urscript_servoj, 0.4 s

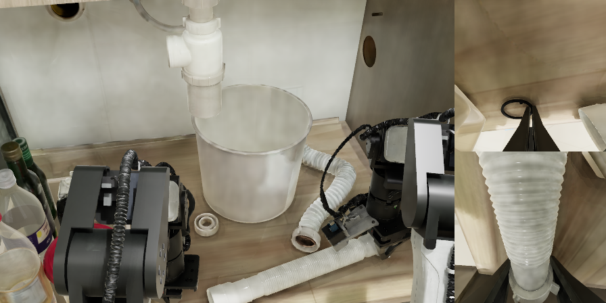R joints -17 124 85 -52 3 -118, 374 -295 26, -3 -5 -100, 98 19 -4, 55. L joints -12 115 67 -44 0 0, 325 101 13, -4 1 -100, -20 -98 0, 4. Camera -162 88 772, 74 -13 -65, -17 -98 0
servoj([-0.2981, 2.1678, 1.4903, -0.9055, 0.0592, -2.0626]) # right
rq_move(105) # right
servoj([-0.2081, 2.0106, 1.1774, -0.7752, -0.0011, -0.0030]) # left
rq_move(244) # left

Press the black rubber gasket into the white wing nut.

servoj([-0.2997, 2.1517, 1.4923, -0.9121, 0.0558, -2.0591]) # right
rq_move(217) # right
servoj([-0.2089, 1.9941, 1.1635, -0.7526, -0.0042, -0.0039]) # left
rq_move(255) # left
